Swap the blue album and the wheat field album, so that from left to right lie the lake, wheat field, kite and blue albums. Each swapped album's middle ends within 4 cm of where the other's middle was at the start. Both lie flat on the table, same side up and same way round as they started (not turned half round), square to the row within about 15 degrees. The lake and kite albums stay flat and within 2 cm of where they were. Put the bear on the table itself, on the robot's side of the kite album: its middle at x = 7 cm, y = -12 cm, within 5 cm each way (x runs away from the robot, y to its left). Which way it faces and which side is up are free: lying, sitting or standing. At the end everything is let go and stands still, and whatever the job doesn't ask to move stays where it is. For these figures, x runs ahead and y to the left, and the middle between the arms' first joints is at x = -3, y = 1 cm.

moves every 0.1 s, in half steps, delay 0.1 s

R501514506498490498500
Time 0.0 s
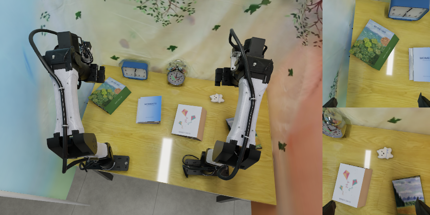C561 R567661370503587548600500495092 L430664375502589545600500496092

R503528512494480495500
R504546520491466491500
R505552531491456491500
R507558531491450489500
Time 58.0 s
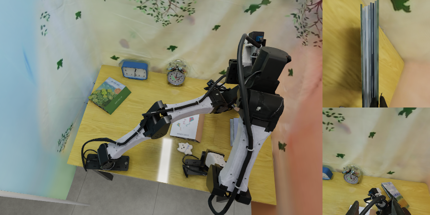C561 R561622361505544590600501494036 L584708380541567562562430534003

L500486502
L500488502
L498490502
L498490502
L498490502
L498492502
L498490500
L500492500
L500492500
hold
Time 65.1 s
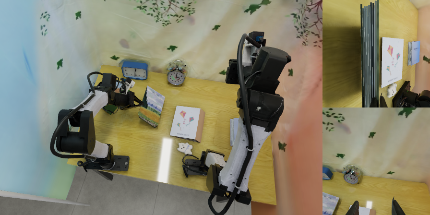C561 R561622361505544590600501494036 L479711370580558516560421487003

hold
hold
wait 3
L491520505500498502528
L483536506500498502528
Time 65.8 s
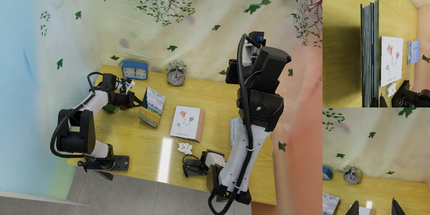C561 R561622361505544590600501494036 L479711370580558515560421488013

L471554507500498502516
L467558507
L469560507508504501500
L473558507510504499500
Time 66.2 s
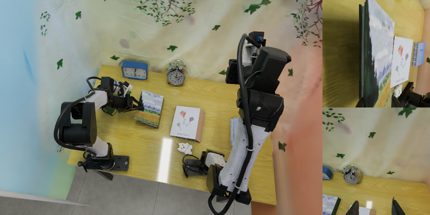C561 R561622361505544590600501494036 L473721371579560514561421493029

L481552506510506499500
L486546503510506499500
L490540503510504497500
L492536501508504497500
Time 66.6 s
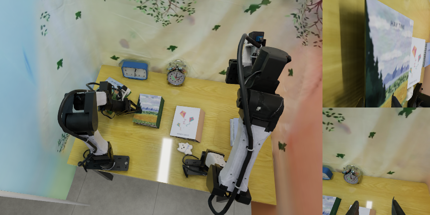C561 R561622361505544590600501494036 L470731372579560515561421491029

L486524499506504499500
L478514498506504499500
L466484497508502499500
L458462498510504499500
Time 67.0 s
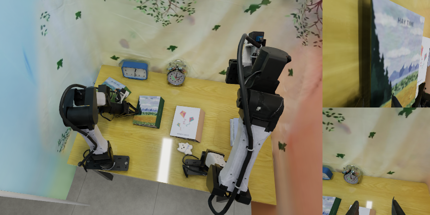C561 R561622361505544590600501494036 L467734369580559513560420495029

L461420510518504502500
L463386528528506503500
L475378534534506505500
L485390533532506505500
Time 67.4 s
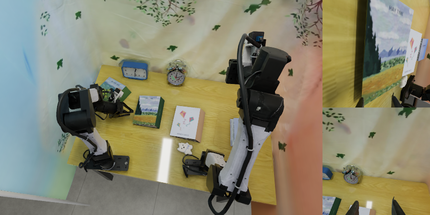C561 R561622361505544590600501494036 L462721367581558511559419497029

L491428525526504505500
L494458521520504504500
L494478518516502504500
L494482516516502504500
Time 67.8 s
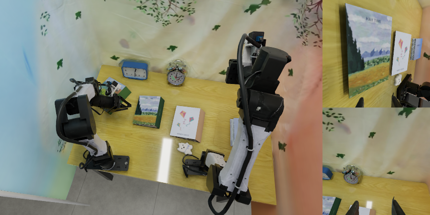C561 R561622361505544590600501494036 L461715368581558512559420493029

L494482516514502503500
L494482516514502503500
L494484516514500503500
L495488510510500501500
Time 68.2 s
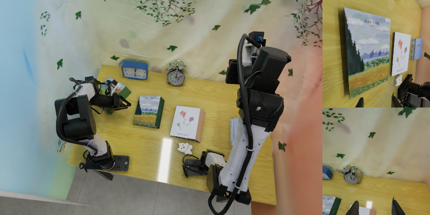C561 R561622361505544590600501494036 L461714369580558513559420490029

L498494504
hold
hold
hold
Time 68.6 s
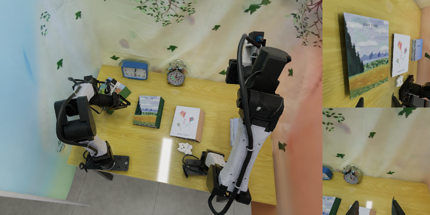C561 R561622361505544590600501494036 L461713370580558515560421488029

hold
hold
hold
hold
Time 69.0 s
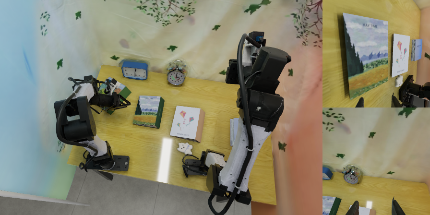C561 R561622361505544590600501494036 L461713370580558515560421488029

hold
hold
hold
hold
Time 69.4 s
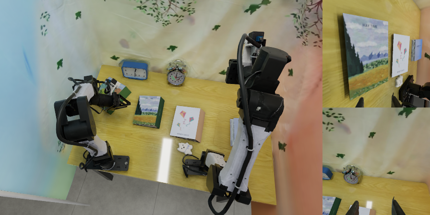C561 R561622361505544590600501494036 L461712370580558515560421488029

hold
hold
hold
hold
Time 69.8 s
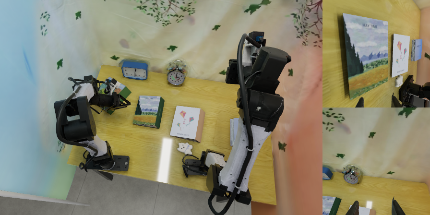C561 R561622361505544590600501494036 L461712370580558515560421488029

done
